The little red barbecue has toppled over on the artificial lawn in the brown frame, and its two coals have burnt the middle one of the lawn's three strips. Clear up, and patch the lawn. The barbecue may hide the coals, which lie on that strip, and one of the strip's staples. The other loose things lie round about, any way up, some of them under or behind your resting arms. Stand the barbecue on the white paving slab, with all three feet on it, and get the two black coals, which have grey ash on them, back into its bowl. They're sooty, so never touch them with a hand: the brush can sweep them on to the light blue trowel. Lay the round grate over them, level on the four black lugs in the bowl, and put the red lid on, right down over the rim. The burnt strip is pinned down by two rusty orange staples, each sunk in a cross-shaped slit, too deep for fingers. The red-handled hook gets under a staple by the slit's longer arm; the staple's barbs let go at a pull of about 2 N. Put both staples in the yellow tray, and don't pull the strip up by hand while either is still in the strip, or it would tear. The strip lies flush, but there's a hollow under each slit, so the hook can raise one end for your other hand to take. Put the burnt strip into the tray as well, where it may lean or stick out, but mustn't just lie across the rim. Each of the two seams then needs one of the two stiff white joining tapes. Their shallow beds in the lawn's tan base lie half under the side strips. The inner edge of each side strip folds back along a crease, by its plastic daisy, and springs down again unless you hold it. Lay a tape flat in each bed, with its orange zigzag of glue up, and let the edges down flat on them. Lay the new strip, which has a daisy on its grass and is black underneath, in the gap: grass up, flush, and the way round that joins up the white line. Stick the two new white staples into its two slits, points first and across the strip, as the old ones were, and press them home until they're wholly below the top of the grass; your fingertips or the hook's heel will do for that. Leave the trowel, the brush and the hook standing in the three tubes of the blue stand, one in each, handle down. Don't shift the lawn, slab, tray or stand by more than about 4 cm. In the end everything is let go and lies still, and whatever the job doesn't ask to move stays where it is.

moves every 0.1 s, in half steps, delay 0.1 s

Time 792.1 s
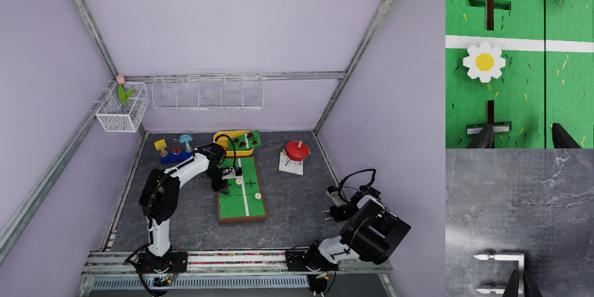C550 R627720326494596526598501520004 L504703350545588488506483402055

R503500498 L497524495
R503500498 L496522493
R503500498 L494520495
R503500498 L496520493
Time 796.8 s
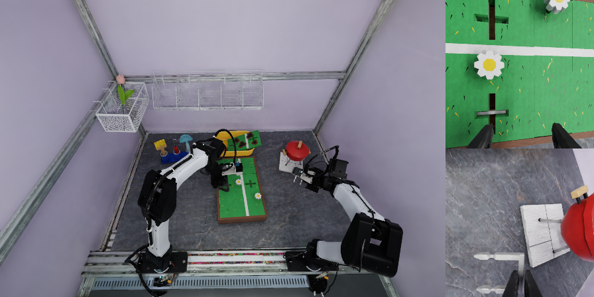C550 R591694364466569564538448577005 L504695349544589486506482402055

R390442516541448504500 L501482504
R391442511539448505500 L501482504
R391440504539448505500 L501482504
R391440499541448506500 L501482504
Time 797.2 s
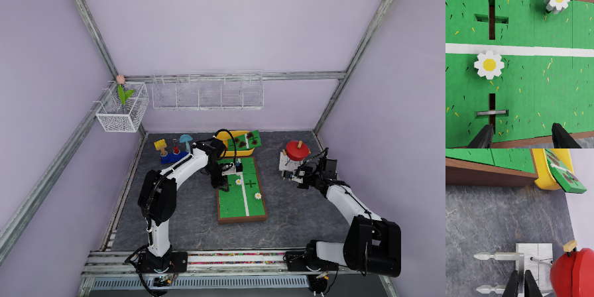C550 R577691366452560564519435574005 L504695349544589486506482402055

R390442490541446506500 L501482502
R391442485541446506500 L500486500
R393442478541446506500 L501484494502506496500
R394444473542448508500 L503480491504510495500
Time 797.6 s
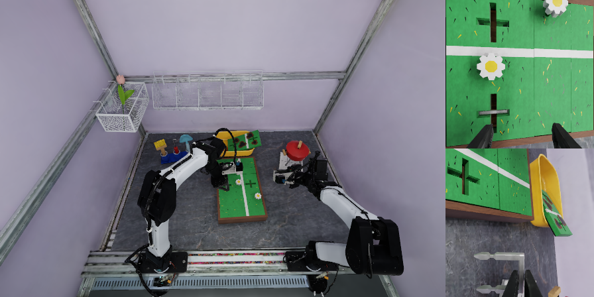C550 R562687365438550560502424565005 L504693350545589487506482402055

R396444464542448508500 L508470487505516489500
R397444459540448509500 L514460481507522486500
R401442454543448510500 L519452478508526483506
R403442450541448511500 L521448474508530480506
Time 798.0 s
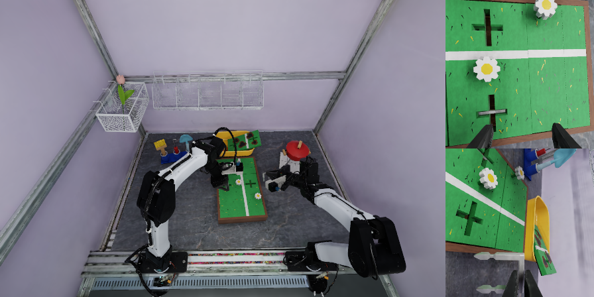C550 R548683361425540552489414550005 L505690348546588486499485401056

R407448442541448511500 L521448474507530478507
R411450437539448512500 L520450472505530479500
R418458432537450511500 L519452470505530479505
R424464431532452512500 L520452469505530479500
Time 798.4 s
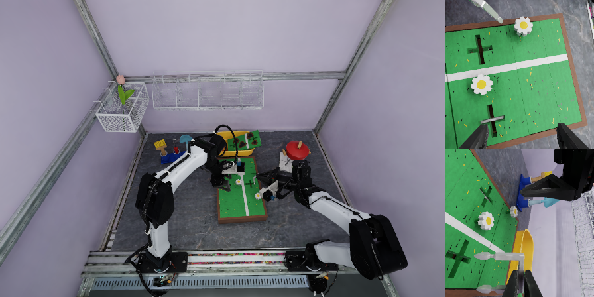C550 R535680354413530540482407532005 L507684346550585483486489402064

R445468448524464510500 L514464474503524483500
R452474450520468511500 L515462475503522483500
R459478453516470509500 L513464477503522483500
R460484455513472508500 L514466478503520486500
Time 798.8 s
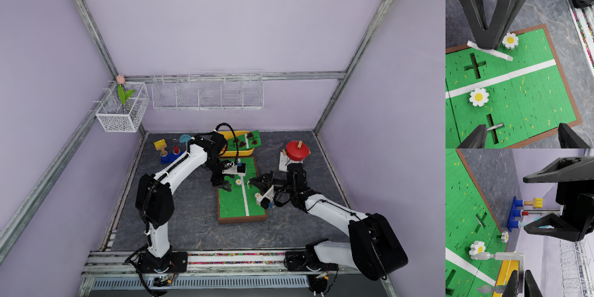C550 R528678347407524529481403518005 L509679344553582480474493404066

R465488459509474506500 L513466479503518486500
R470492463506478505500 L513470479501516487500
R473494463503478505500 L512474482501516487500
R477494470502482506500 L510478483500512490500
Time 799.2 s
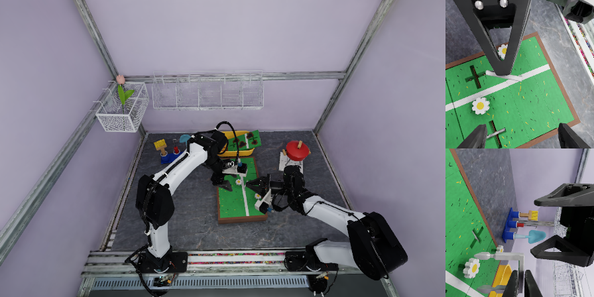C550 R524678343405521523481402511005 L510676342555580478467497406066

R481496472501482504500 L510480486500512490500
R481498472498484504500 L508482487499510491500
R480498470498484504500 L508482487499510491500
R481498472498484504500 L509484489499508491500
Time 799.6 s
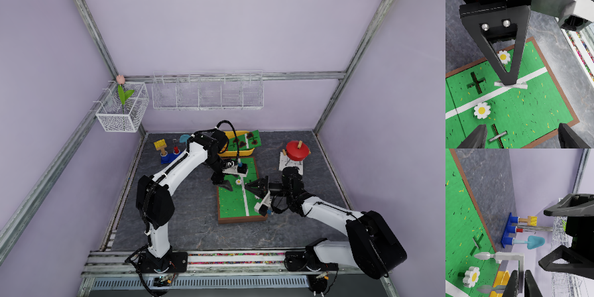C550 R522678340404520520481402509005 L511673341556579477463499407066

R483498475497486502500 L509488489497508492500
R484498477497486502500 L508490490497508492500
R485496478497488502500 L507492493497506492500
R488496482497488502500 L507496493497504495500
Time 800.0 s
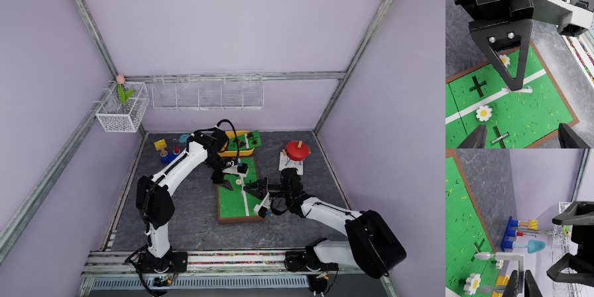C550 R521679339404520517481402509005 L512672340557578476460501408066

R490496482497488502500 L505498494497504495500
R492496484497490502500 L505498494495502496500
R492494484495490503500 L505498494495502496500
R490494485495490503500 L505498494495502496500
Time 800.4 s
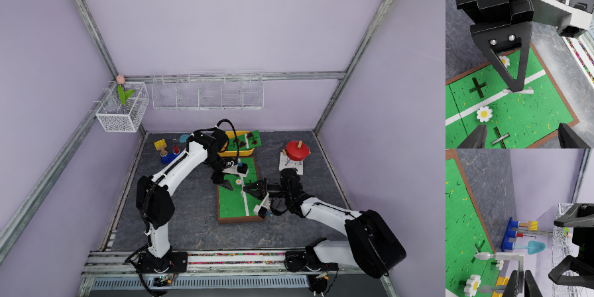C550 R521679338404521517481402508005 L512671340557578476460501409066

R490494485495490503500 L505498494497502495500
R490494485495490503500 L505498494497502495500
R490494485495490503500 L505498494497502495500
R490492485495490503500 L505498494497502495500
R491492487497492502500 L505498494497502495500
R492492488497492502500 L505500494
R493492490497492502500 L504500495
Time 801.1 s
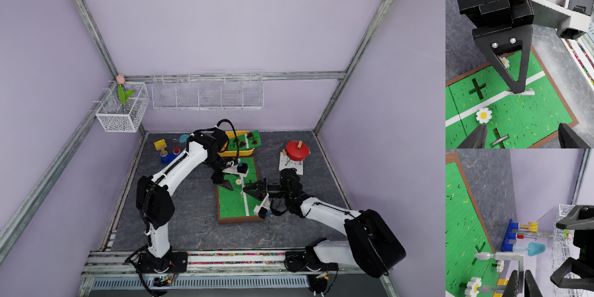C550 R520680338403520516481402508005 L512671340558577475459501409066

R493492490497492502500 L502502496
R493492490497494502500 L502504499
R494492492497494502500 L500504500
R494494492497494502500 L500504500
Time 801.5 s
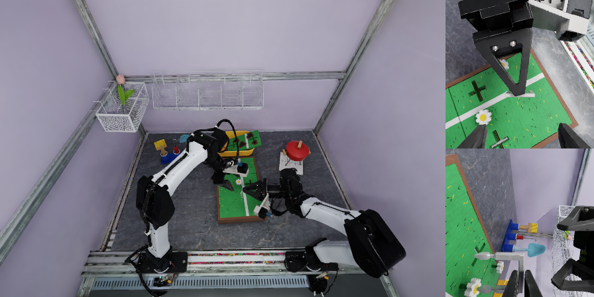C550 R520680338403520515481402508005 L512671340559577474459501409066

R494492492497494502500 L500504500
R494494492497494502500 L500504500
R494494492497494502500 L500504500
R494492492497494502500 L500504500
R494492492497494502500 L500504500
R494492492497494502500 L500504500
R494494492497494502500
R494492492497494502500
R494494492497494502500
R494494495
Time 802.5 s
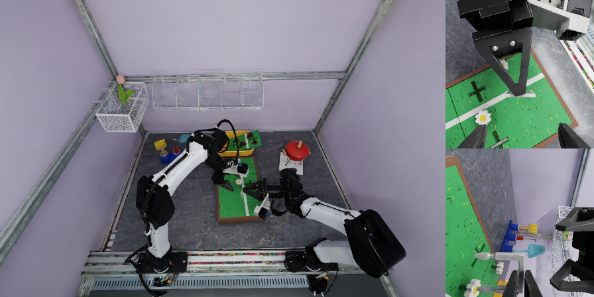C550 R520679337403520514481402508005 L512671339559577474459501409066

R494494495
R495494496
R495494496
R495492496
R495492496 L505508497
R495492496 L512516492498498501500
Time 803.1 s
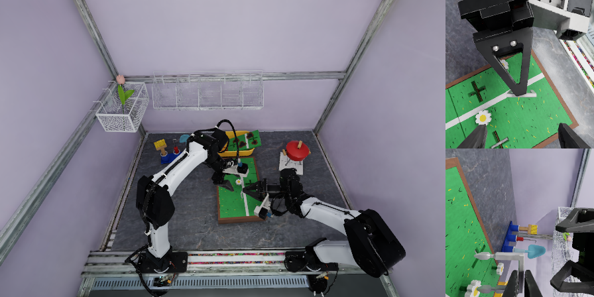C550 R520680337403520514481402509005 L512671339559577474459501409066

R495492496 L518524488
R495492496 L524524489500496500500
R495492496 L520512494502494499500
R496494498 L517506500503494498500
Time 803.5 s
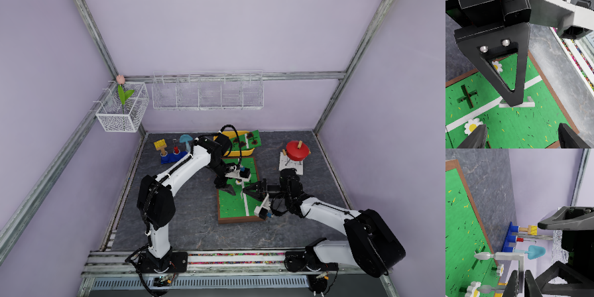C550 R520679337403520513481402509005 L515677337557577471458498409066

R498494501 L517500503506494498500
R497494502 L513500501506494498500
R498494504 L512502499504494499500
R498494504 L510502500504496499500
